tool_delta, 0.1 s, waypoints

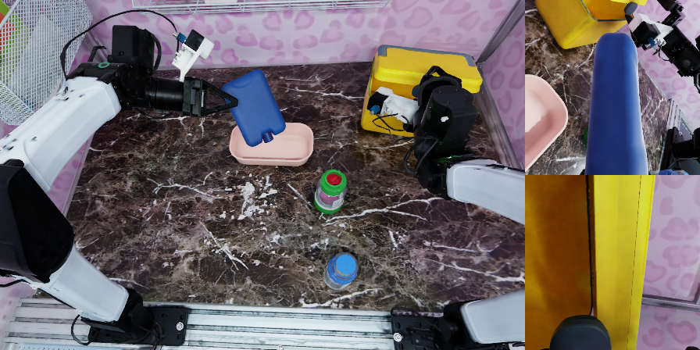R 305 506 453, 27 20 94, 4 -98 20, 71. L -100 450 394, 93 36 9, 34 -71 -62, 25. Camera 699, -7 88 46, 100 8 0

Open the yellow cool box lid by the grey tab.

R500489503499499500499 L500500500500500500475
